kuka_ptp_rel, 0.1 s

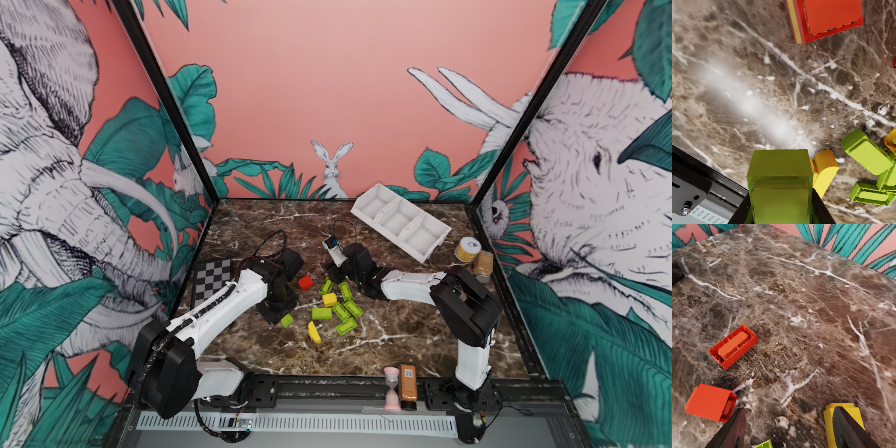R joints 45 111 61 19 1 -1, 372 71 105, 61 60 -52, 70 -71 0, 56. L joints -29 76 55 -69 0 -74, 179 201 115, -1 -1 -100, 70 -71 0, 31. Camera -113 53 894, 63 0 -77, 1 -100 1

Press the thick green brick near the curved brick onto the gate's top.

R: PTP_REL {A1 1.64, A2 0.31, A3 -1.80, A4 2.95, A5 0.68, A6 0.11}
R: GRIP(54.7)
L: PTP_REL {A1 3.25, A2 0.70, A3 1.18, A4 -0.16, A5 -0.01, A6 1.54}
L: GRIP(0.0)
